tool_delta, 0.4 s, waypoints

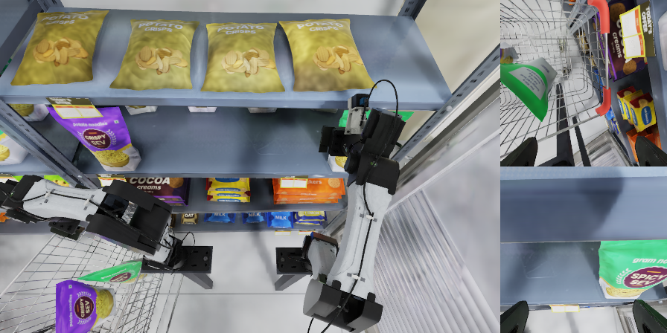R 254 569 421, 0 59 81, 100 2 -2, 92. L -439 732 251, -5 96 27, 34 -24 91, 85. Camera 861, 2 87 49, 100 -2 0

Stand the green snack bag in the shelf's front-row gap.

L504392549512482456499
